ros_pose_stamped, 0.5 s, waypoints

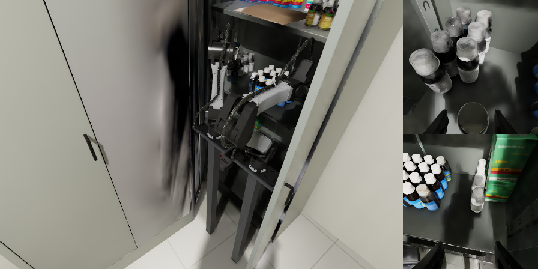R 277 -101 197, 84 15 -52, 17 -98 0, 56. L 396 396 111, 80 31 -51, 36 -93 0, 53. Camera -564 -450 696, 48 58 -66, 77 -64 0
right_pose: {position: {x: 0.2765, y: -0.1013, z: 0.1971}, orientation: {x: -0.867, y: -0.077, z: -0.490, w: 0.041}}
right_gripper: {position: 0.0557}
left_pose: {position: {x: 0.3955, y: 0.3964, z: 0.1114}, orientation: {x: -0.855, y: -0.160, z: -0.484, w: 0.093}}
left_gripper: {position: 0.0525}

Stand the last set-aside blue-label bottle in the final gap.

right_pose: {position: {x: 0.2765, y: -0.1013, z: 0.1972}, orientation: {x: -0.867, y: -0.077, z: -0.490, w: 0.041}}
right_gripper: {position: 0.0564}
left_pose: {position: {x: 0.4016, y: 0.3987, z: 0.1066}, orientation: {x: -0.856, y: -0.169, z: -0.480, w: 0.092}}
left_gripper: {position: 0.0367}
